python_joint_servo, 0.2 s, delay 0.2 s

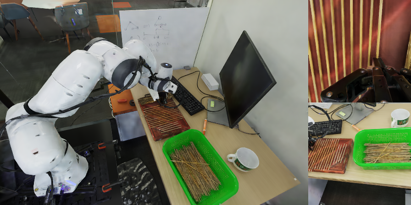R joints 23 52 8 -94 -12 146 33, 577 343 46, 0 0 -100, -6 100 0, 3. Camera 249 -327 875, 25 62 -74, 95 -31 6
arm.servo_j([0.404, 0.915, 0.138, -1.642, -0.215, 2.541, 0.581])
arm.gripper.move(0.003)

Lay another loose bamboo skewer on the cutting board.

arm.servo_j([0.397, 0.920, 0.146, -1.637, -0.215, 2.543, 0.580])
arm.gripper.move(0.000)
